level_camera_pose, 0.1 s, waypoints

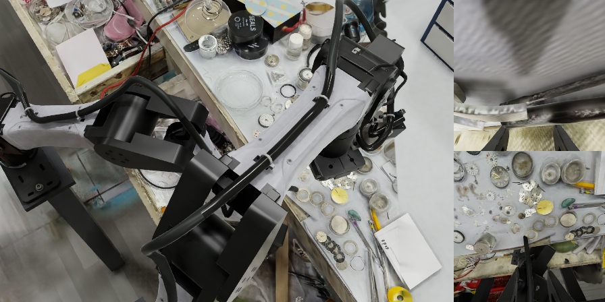R 140 709 320, -1 100 -1, 33 0 -94, 30. L -68 1000 273, -41 91 -4, 10 -1 -100, 44. Camera 823, 0 90 44, 100 0 0
R535677330499600499533500406030 L483750318459591496510499400044

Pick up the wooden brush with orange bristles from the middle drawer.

L482749323461592502501502400043
